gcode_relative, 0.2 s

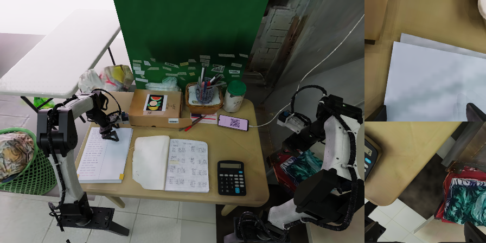R 278 -441 207, 12 12 -99, 65 -76 -1, 93. L 388 320 21, -7 -38 -92, -96 -24 17, 81. Camera -98 -39 877, 56 3 -83, 7 -100 1

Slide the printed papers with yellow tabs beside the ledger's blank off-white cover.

T1 G91 G1 X0.0 Y0.0 Z0.0 A0.0 B0.0 C0.0 S93.8
T2 G91 G1 X-1.4 Y2.3 Z31.1 A0.2 B0.0 C1.5 S81.4
